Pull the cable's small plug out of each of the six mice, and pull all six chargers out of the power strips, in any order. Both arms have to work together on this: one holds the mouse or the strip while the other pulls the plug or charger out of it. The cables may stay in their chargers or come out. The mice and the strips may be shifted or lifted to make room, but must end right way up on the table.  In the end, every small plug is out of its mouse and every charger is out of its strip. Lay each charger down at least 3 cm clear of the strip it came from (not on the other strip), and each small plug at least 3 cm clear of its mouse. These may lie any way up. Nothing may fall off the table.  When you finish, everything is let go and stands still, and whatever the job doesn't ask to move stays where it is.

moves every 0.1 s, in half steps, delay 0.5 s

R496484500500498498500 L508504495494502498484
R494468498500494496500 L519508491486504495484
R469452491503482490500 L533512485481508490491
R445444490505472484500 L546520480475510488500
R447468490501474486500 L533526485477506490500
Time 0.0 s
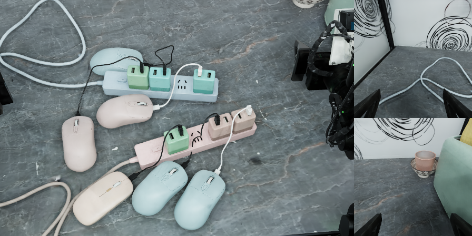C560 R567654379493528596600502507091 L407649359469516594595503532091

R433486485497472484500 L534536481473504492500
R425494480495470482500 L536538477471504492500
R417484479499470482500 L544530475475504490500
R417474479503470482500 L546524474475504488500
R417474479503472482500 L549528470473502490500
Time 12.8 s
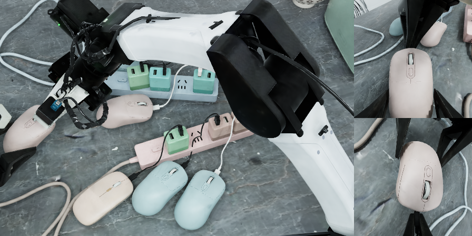C560 R442668349437575483429452551005 L430670336562546563567510426065

R546508546507512489495 L485530485484490505490
R545508544505512488495 L487526485486490503490
R515494513 L507512487494502498490
R482480480504492506495 L515502489498506496490
R467478463501488510495 L512496495502506496490
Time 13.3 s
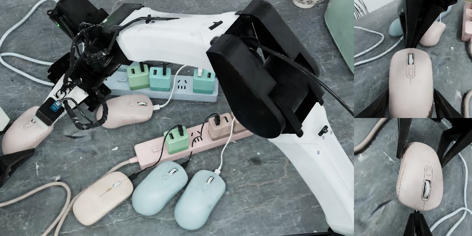C560 R442668349437575482429452551005 L429671335563546563566511426065

R472476472501490510495 L510492499504506496490
R481478488501496510495 L508492501504504496490
R490480503499498508495 L508492503504504496490
R494486505499500508495 L508492503504504496490
R496494504 L506492502
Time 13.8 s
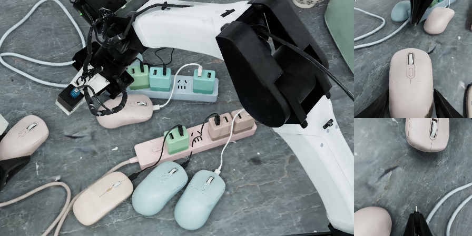C560 R452672358444582490429458556005 L426675333557554563571508430065

R496496504 L504494502
L502496502
hold
hold
R504502502
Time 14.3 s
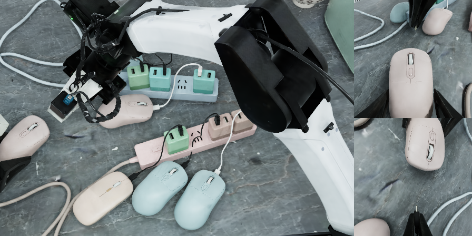C560 R449670354441580488428455553005 L427675333558553563570508429065

R504502502
hold
hold
hold
hold
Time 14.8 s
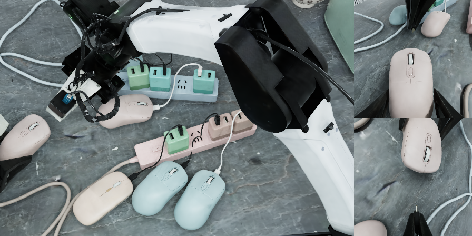C560 R448669354440579488429454553005 L427674333559551563569508428065

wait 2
R496514500504504494495 L480504500494492502490
R490528499509508491495 L462508499490484503490
R488538499511510489495 L438508517484478503490
R488546499511510487495 L423508536482472505490
R488546495509508487495 L431506539482476505490
R492542497505506488495 L431508539477474508490
R498540498503506488495 L427508538471472508490
R500540500501504490495 L433510533471474508490
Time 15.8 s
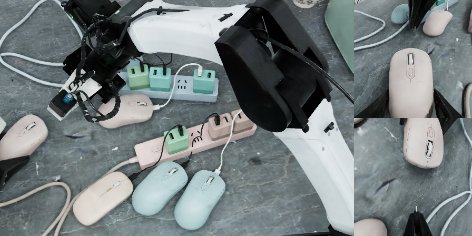C560 R448670355441580490429454554005 L425674333557552564571507430065

R498538498501504490495 L435516529469470508490
R498538496501504492495 L440526521465466507490
R500526496499504492521 L453536512467468505490
R502514494499502492521 L465538505475474506490
R508494495495506492516 L480530498482482505490
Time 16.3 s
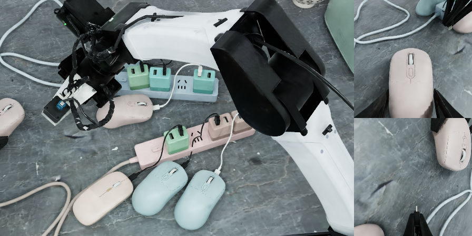C560 R447671355442582495430453554005 L413674343547559566579505439065

R512474495491508489500 L482518499490486505490
R515452493487514489500 L484510501494490504490
R519438491485518489500 L486506501496490504490
R530444482479524484500 L488490499496492504514
R538448473475528484500 L488472499496492504513
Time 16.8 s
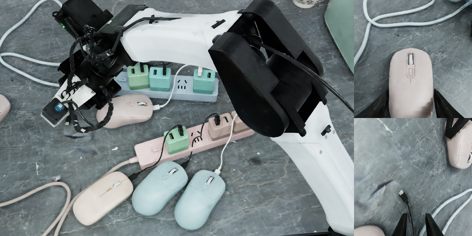C560 R447672355444583497430455555025 L405678347537570562586500449065

R548454458475528484500 L492440497496494504512
R553458446477528486500 L494416498496496504500
R546470452483522489500 L496430496494496502500
R546482448481522488500 L516446473484496503500
R547490446481524488500 L534460449474496504500
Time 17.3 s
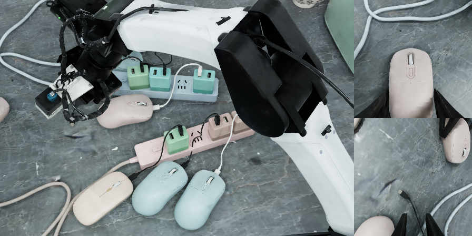C560 R450668354450586494432465565025 L404679347534571561588499452071

R540492457485520489500 L530472452476496504500
R529484466489518493500 L530490446475494510493
R522478472490516495500 L537518437471492512493
R531482468487518493500 L550534424467492515500
R529480466487516491500 L551544416467492515500
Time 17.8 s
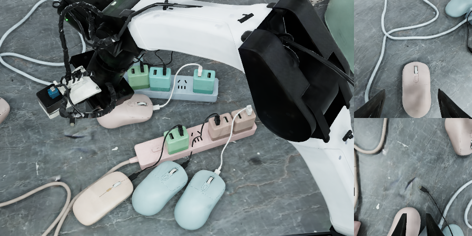C560 R458664346455589489441480578025 L405665348532571562588503452077

R527480462487516491500 L543550415466492517500
R529480460485516491500 L537554417466492517500
R525482466489510493500 L515540437473490514500
R523482470489510493500 L513538437477492514500
R521482470489510493500 L517538433477496514500
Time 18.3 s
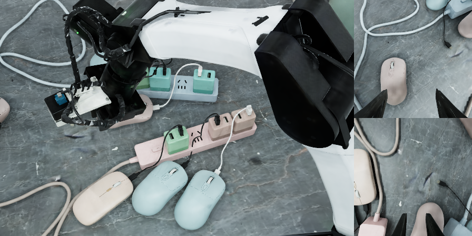C560 R464664340459590487450490586025 L416662339529579554585504448071

R523484466487512493500 L533546420477502516500
R519484469488508495500 L517536437481498513500
R516484471488508495500 L511534437483500511500
R514484473488508495500 L513532433483504511500
R515484469486508495500 L529536420483512511500
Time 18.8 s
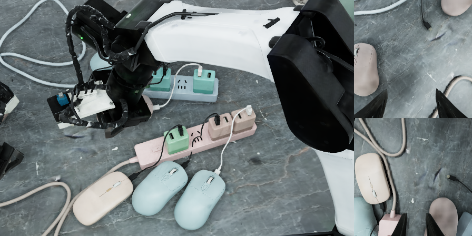C560 R468663336462591484457498590025 L425668328525587542584503445071

R512484471488506497500 L515530437485506509500
R512482471488506497500 L515524439487508507500
R512482471488506497500 L523520440490510503500
R512482471488504497500 L534520432492518501500
R510482473490502499500 L542508447498514494500
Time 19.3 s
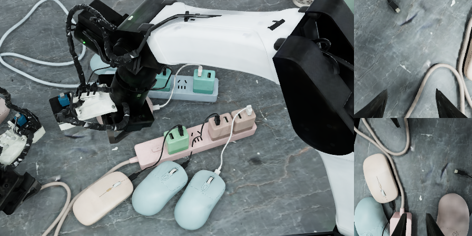C560 R470663333465592482464504593025 L434673316525591533577502437071

R510484477492500499500 L551494466505508488500
R508484481494500502500 L543490483507504489500
R506484480494498502500 L540484505511496487500
R505484482494498502500 L534482523515488485500
R503482482494498502500 L534478529519488485500
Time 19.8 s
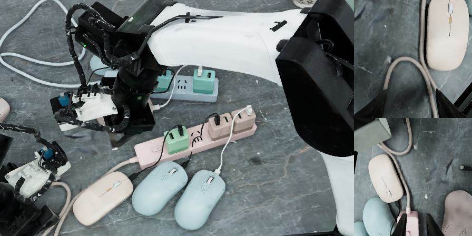C560 R471663331466592481469509595025 L443676305532591526565498424071

R503484484 L532478531519488485500
R501490488 L520482530515488489500
R500496494 L516488529515488491500
L512494527513488493500
L512500525513488493500
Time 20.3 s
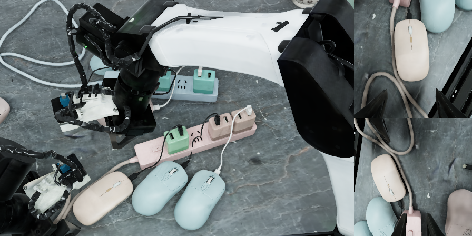C560 R472662330466592479469510595025 L454673301543586526558496419071

L510500525512488495500
R500502504 L510498525513488493500
R500502504 L512496525513488493500
R500502504 L506496525510488495500
L502498520510490497500
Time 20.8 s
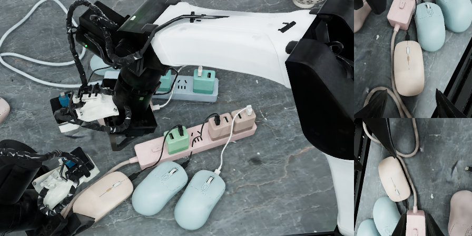C560 R472660328466591477468512594025 L460670304550580533559496419071

L497498518508490499500
L495500516506492500500
L493500513506492500500
L493500513506492500500
L493500511504492500500
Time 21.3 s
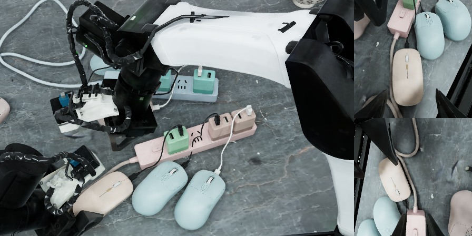C560 R472660328466591477468512594025 L463670306553577536560496420071

L495500508504494500500
L498498506
hold
hold
hold
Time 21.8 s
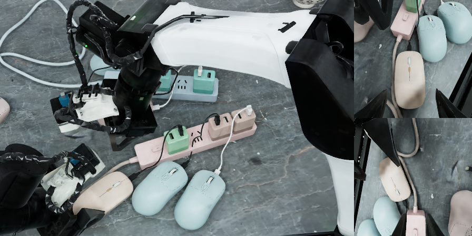C560 R472660328466591477468512594025 L463670307552576539562498422071

hold
L502524500
R500500500 L504548500498500502500
L502560500
L506552502
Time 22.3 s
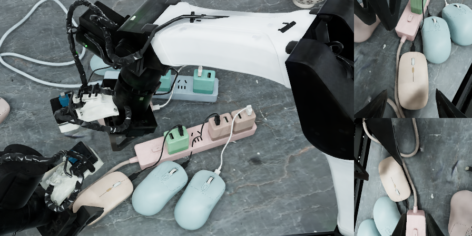C560 R472660328466591477468512594025 L462669308551575541564499423071

L515516509505500492500
L519496514509500491500
L511494507504500494500
L508496503
L504498500
hold
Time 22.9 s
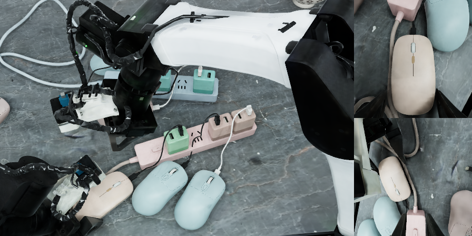C560 R472660328466591477469512594025 L461680307547579538564499423071

L500500498500502500460
L500500498500502500460
L500502498500502500460
L498502498498502502460
L498502498498500500460
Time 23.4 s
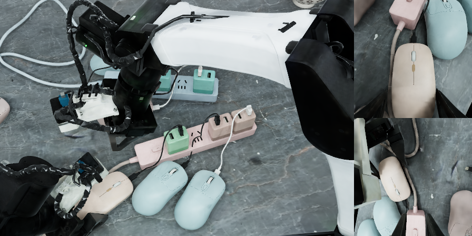C560 R472660328466591477468512594025 L463680308550577541565499424071

L498488498500506496490
L498474498503510492490
L494468500503522488490
L492470503503532484490
R499500512496504498500 L492478505504540480490
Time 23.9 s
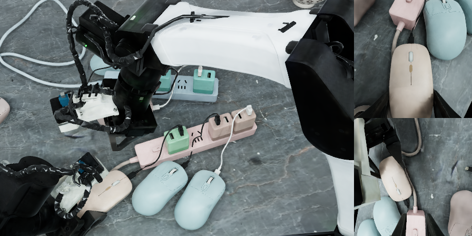C560 R472660328466591477468512594025 L463680308550576541565499424061

R496502524490508497500 L498478502508546477490
R496494506478518494500 L502476500514552471490
R501488482466526493500 L506470502523554464490
R510488455470520494500 L502464506529550462490
R510492447480512496500 L497462512535540467490
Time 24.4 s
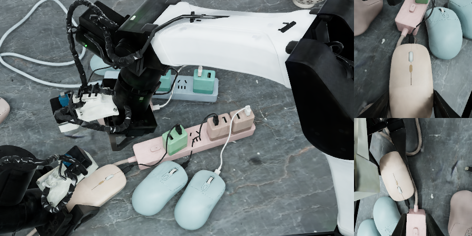C560 R472660328466591477469512594025 L459676310556573539561495421061

R510496447488506497500 L493462517536532473490
R508492454494502500500 L497466516532524482490
R497486468500498504500 L497468514527518484490
R494486479504496506500 L495472510521514486490
R493494483507496507500 L493476507515510485490
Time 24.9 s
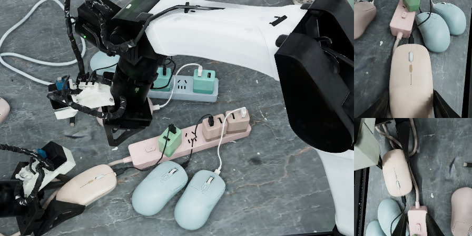C560 R471660330466590472478521595025 L455676311574561527544486411060

R495498484508494505500 L492476505513510487490
R495498486510494503500 L490478505513508487490
R493498489512494503500 L490480505511506487490
R497498492510494503500 L494482502509506489490
R498496494508496503500 L500484500507506491490
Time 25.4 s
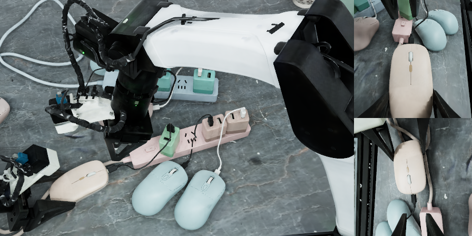C560 R472662324469590469479525595025 L452675313581553527536493407060

R502494496506498502500 L502484500505504492490
R502494494506498502500 L504484500503504492490
R502494494506498502500 L504484502501502492490
R504494494 L504484502499502492490
R502490494 L504484502499502492490
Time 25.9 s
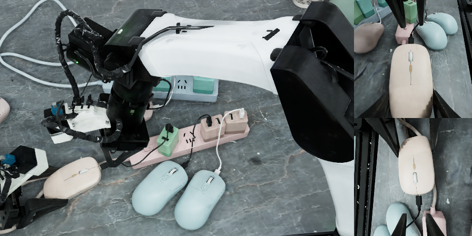C560 R471663322470591471477522595025 L449674314583548529534498406060

R498488498 L504488498499502492490
R498492500 L504492494498502494490
L504496494
L502498496
hold
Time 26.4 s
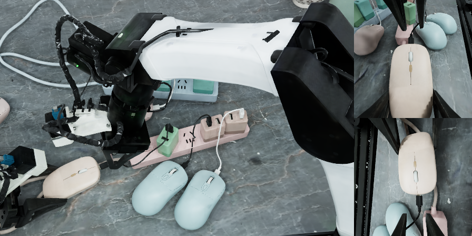C560 R471664322471592472476521595025 L449673314583548528532500405060

hold
hold
hold
R496508498488502495500
R492516497479506490500 L500500500
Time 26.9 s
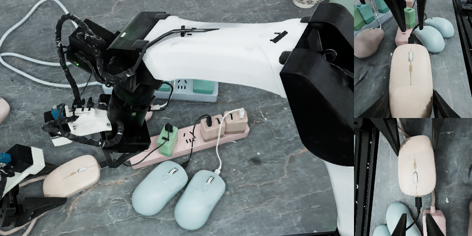C560 R471662322469591474475519595025 L450672314585545528532498405060

R486522497471508486500
R487532493463510483500
R495534486469510485500
R501530484477508490500
R505518488485506493500
R503514490486506495500
R505514492486506495500
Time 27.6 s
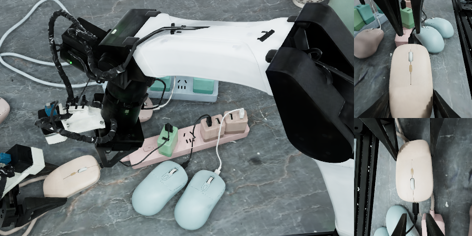C560 R468663322471591470476524594025 L450672314585545527532498405060

R504516494488504495500
R504516494488504495500
R504516494488504495500
R504514494490504495475
R504510498492502495475
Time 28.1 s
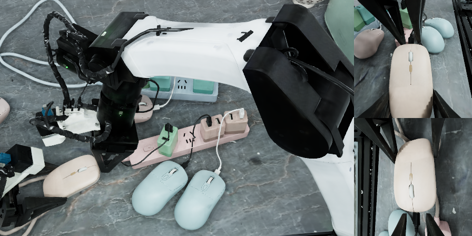C560 R468666321473590465479530593025 L450672314585545528532499405060

R502502500496502498491
R502500500498500498493
R502500500500500498493
R502500500500500498493
R508498501 L496502502
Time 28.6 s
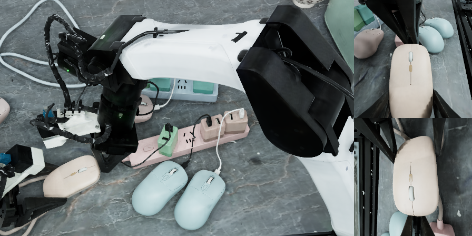C560 R468667320474589462481534592008 L450672314585545527532498405060

R512496503 L492504499
R520492506 L482508497
R527490508 L476512494
R531490511 L476512494
R539492511503500492493 L477514492500502506490
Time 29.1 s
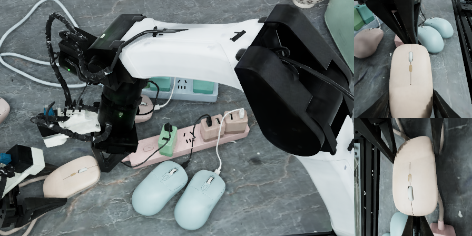C560 R468668320474588460481536592008 L450672314585545527532498405060

R547492510503500490493 L477518490497502508490
R553494512505500486493 L477520488495500510490
R555494512505500486493 L477522488495502510490
R529482510508498497493 L483516485498504506490
R513478507510496503493 L487514483496504504490
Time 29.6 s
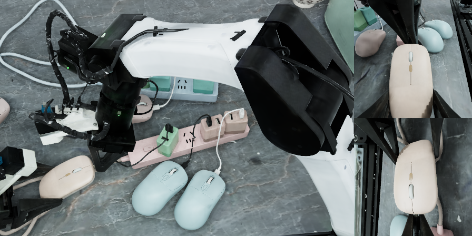C560 R466667320470586459480536591008 L448672314586541529532498405060

R508478505512494505493 L493510483496504504490
R506478504511494507493 L497506484494506504490
R505478506511494507493 L499506486492504501490
R504476506511494507493 L499506486490504501490
R499478508511496507493 L501506486490502501490
